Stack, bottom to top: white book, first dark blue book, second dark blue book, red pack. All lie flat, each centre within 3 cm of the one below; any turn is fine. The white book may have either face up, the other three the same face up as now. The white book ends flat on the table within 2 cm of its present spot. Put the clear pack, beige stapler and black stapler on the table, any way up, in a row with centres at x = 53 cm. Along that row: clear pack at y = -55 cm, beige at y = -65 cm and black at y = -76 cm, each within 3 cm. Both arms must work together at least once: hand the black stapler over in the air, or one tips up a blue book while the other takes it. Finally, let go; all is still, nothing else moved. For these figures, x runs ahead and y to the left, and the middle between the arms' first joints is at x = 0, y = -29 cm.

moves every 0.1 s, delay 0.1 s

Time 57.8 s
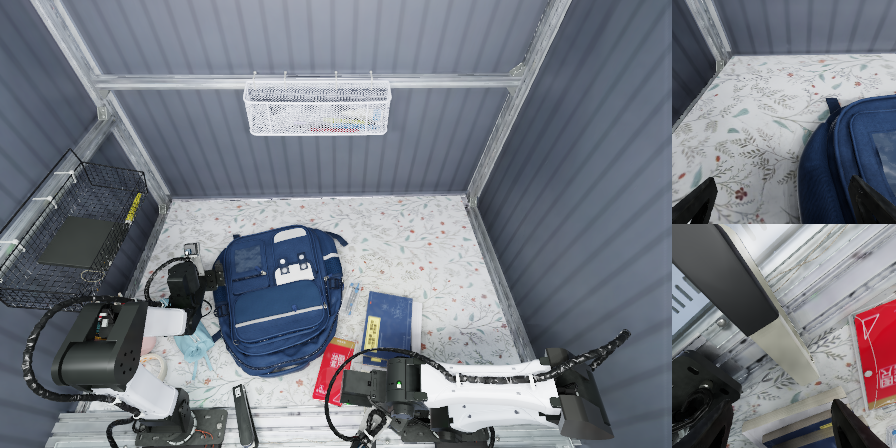C551 R521710281492600495413495549068 L397706379479540589598511518093

R485485462471457507500
R489486466474461506500
R491486470476465506500
R492489480483476505500
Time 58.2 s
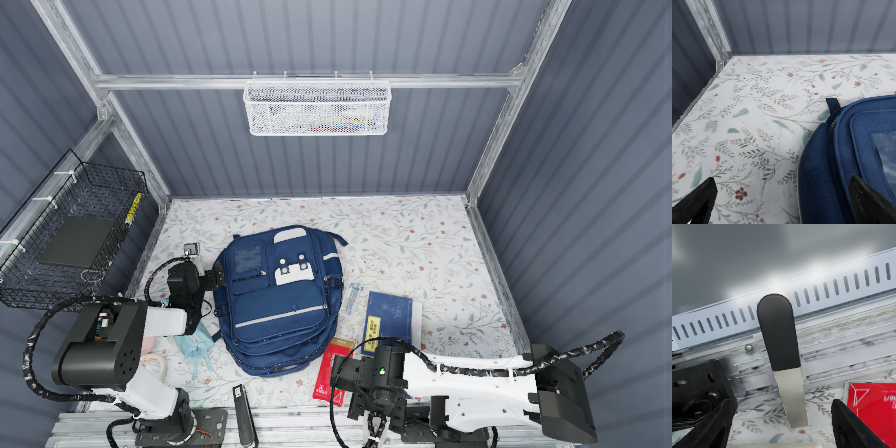C551 R518708274497595470402502517068 L397706379479540589598511518093

R492491489490486504500
R494493493494493503500
R495493495496496502500
R496494495496497502500
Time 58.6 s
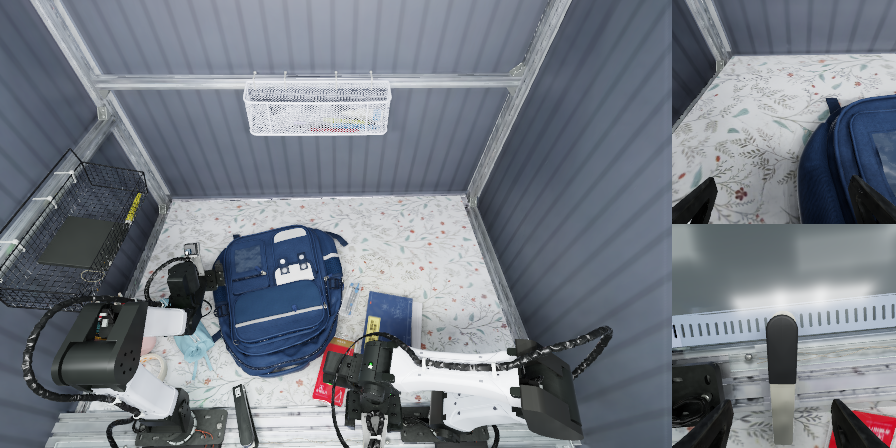C551 R517708273498594466400502509068 L397706379479540589598511518093

R496494495496498502500
R497494495496499502500
R497494495496499502500
R497495496497499501500
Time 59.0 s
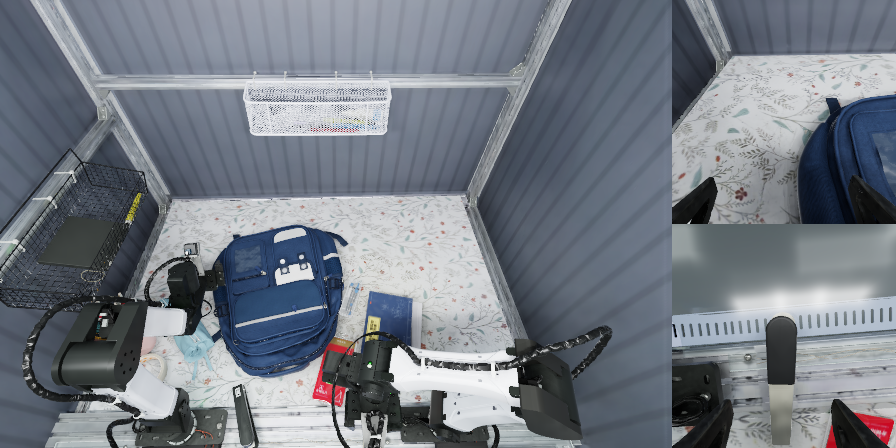C551 R517707273498593465400501508068 L397706379479540589598511518093

R498497497
R499499498
hold
hold
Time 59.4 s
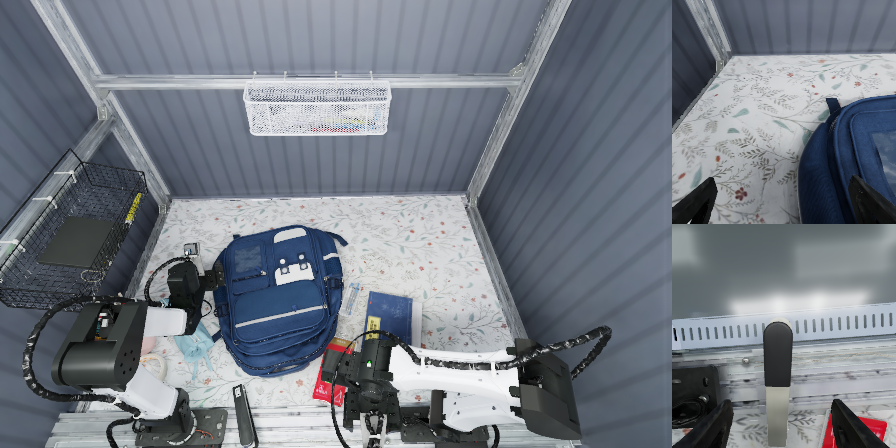C551 R516706272497593463400500508068 L397706379479540589598511518093

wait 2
R496505501501500503500
R491509503501501505500
R490520503502501506500
R492529502502501506500
R495535501501500504500
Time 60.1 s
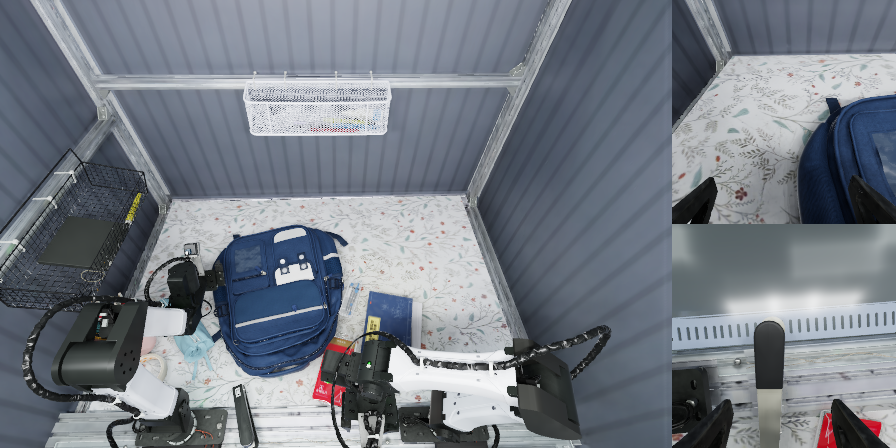C551 R515710273494593464400497508068 L397706379479540589598511518093

R495535502501500503500
R497531501501500502500
R500527500501500501500
R503520500500500500500
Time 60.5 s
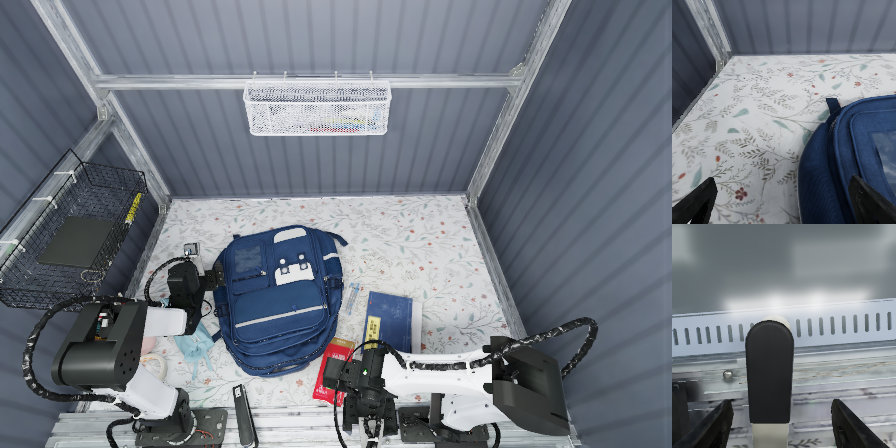C551 R516720272496593463400499508068 L397706379479540589598511518093

R506514499500501498500
R505509499
R504506499
R503505500500501499460
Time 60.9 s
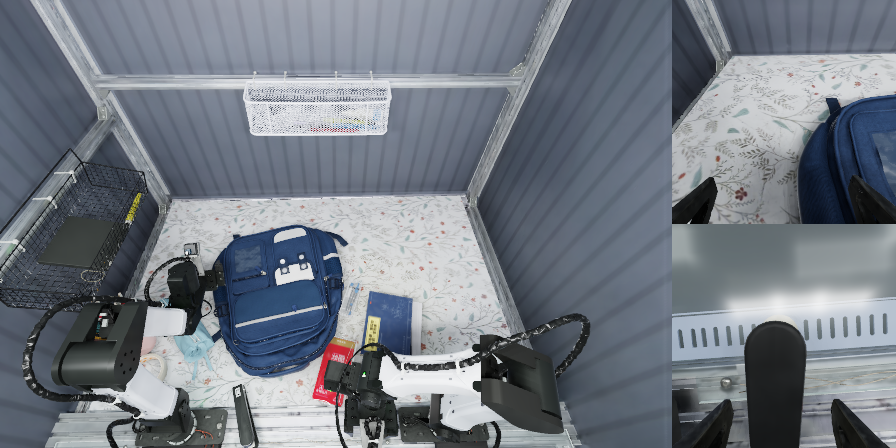C551 R516722272497593463400500508058 L397706379479540589598511518093

R503505500500500499460
R504505500500500499460
R503504500500500500471
R502503500500500500476
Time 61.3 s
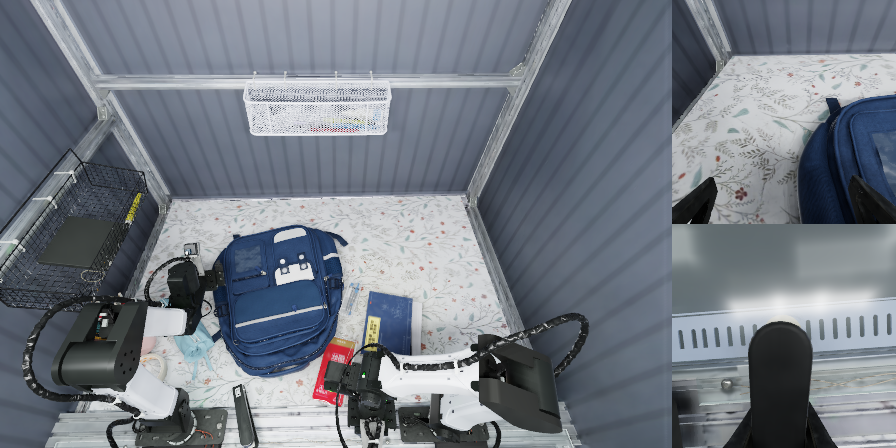C551 R517722272498593463400501508025 L397706379479540589598511518093

R502503500500500500476
R503503500500500500476
R503503500
R504503500
R503503500
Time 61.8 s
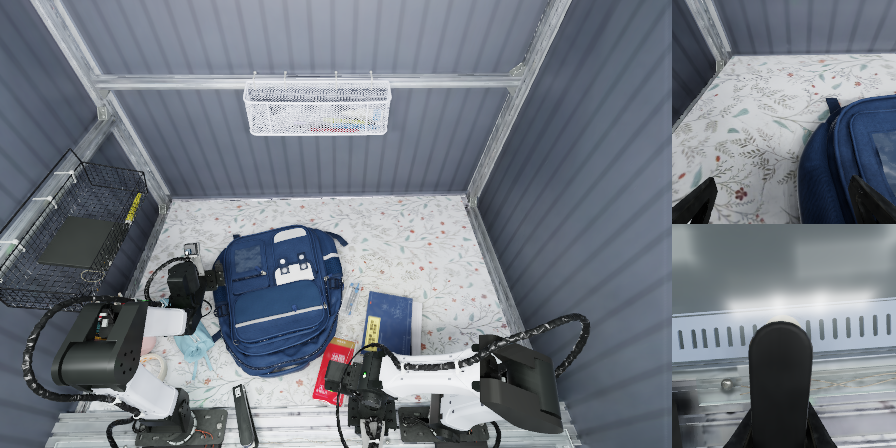C551 R517722272497593463400500508025 L397706379479540589598511518093

R504503500
R504503500
R503503500
R504503500
R504503500
R504503500
R503503500
R503503500
R504503500
R504503500
R512493498500501494490
R521484495498501490490
R516471503499507491490
R508459512499513494490
R490458533502526500490
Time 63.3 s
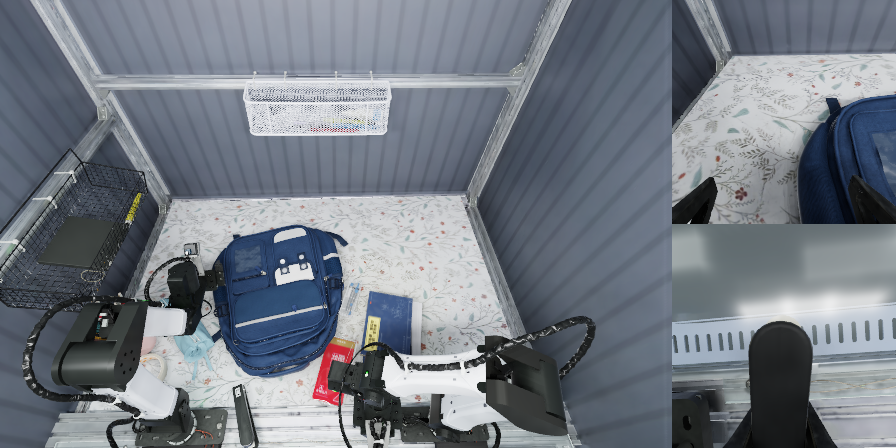C551 R520716274499592461401505516023 L397706379479540589598511518093

R481463546502535503478
R484474559502542502479
R486479564502544501479
R490483569502545500490
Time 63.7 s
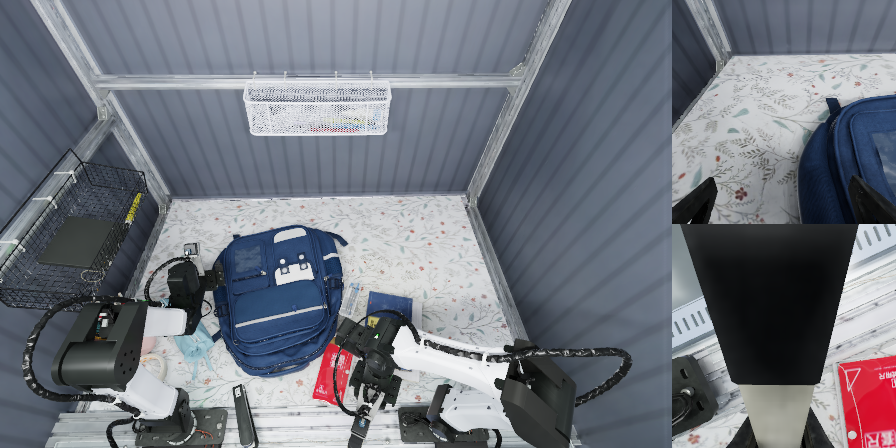C551 R516710290482592467415502553022 L397706379479540589598511518093

R491484571502545500490
R495486576502546501490
R497486581503547501490
R502486584504548501490
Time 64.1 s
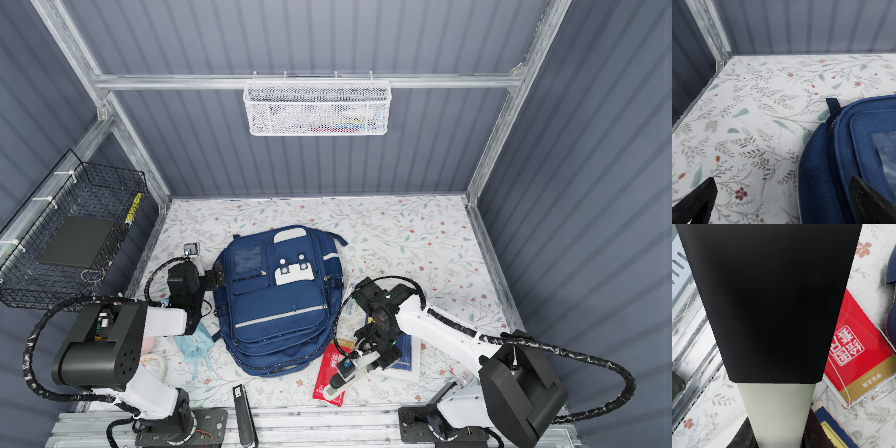C551 R517708311470593477450506587022 L397706379479540589598511518093

R505487586504548501490
R511487589505548501490
R516488591505549500490
R522489591505549500490
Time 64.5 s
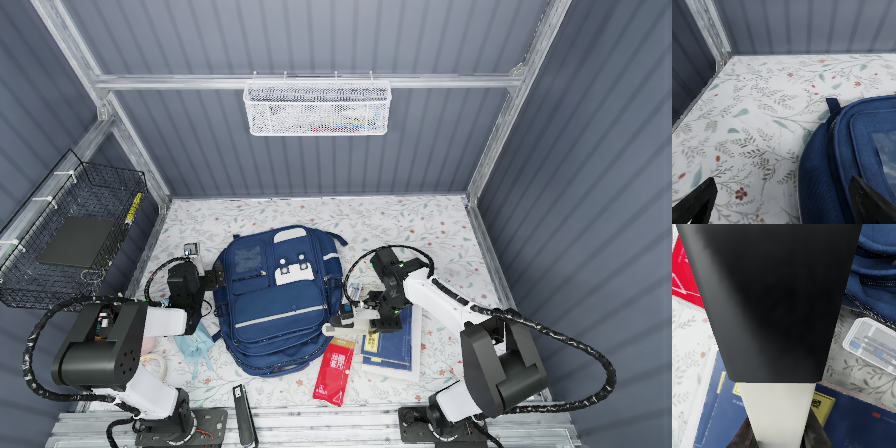C551 R521708335465593493498507600022 L397706379479540589598511518093

R526489592506549500490
R532490591506549500490
R536490591507550499490
R542491589507550498490
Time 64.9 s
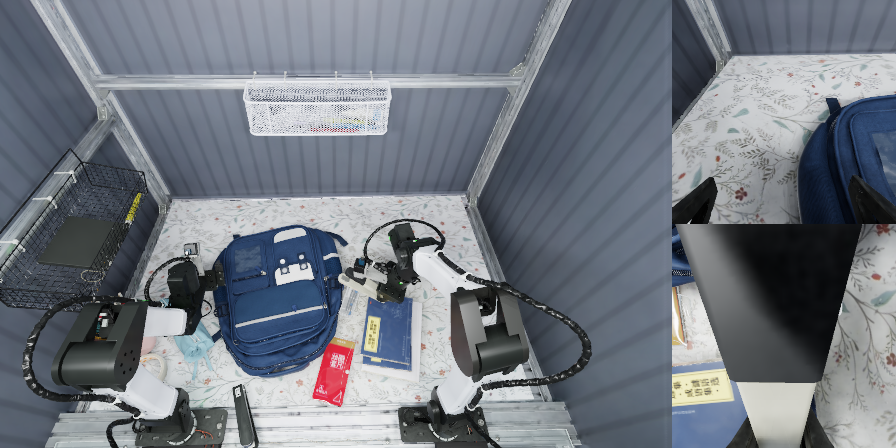C551 R532710358468594508546508589022 L397706379479540589598511518093

R546491588507550498490
R551491585507550498490
R555492583507550497490
R559492579508550496490
